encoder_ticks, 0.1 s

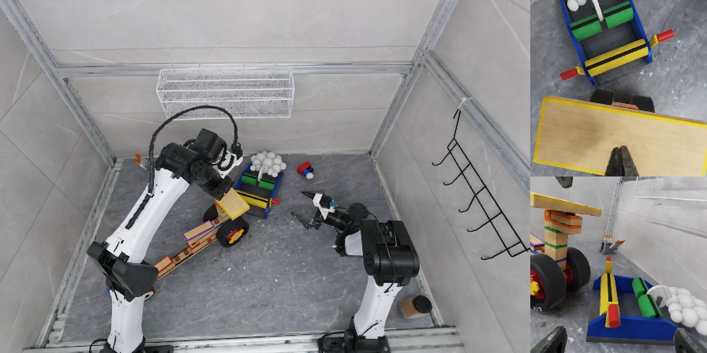R joints -4 114 40 81 -67 -6, 405 -182 150, 47 88 4, 86 -47 21, 79. L joints -31 120 139 -84 4 10, 398 56 256, 33 -27 -90, -66 -75 -1, 0. Camera -67 -30 912, 61 -4 -79, -5 -100 2
1998,3346,2500,2974,1290,1980,79,1694,3416,3626,1093,2091,2162,0

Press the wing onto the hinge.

1998,3344,2501,2970,1290,1981,81,1689,3413,3580,1117,2086,2158,0
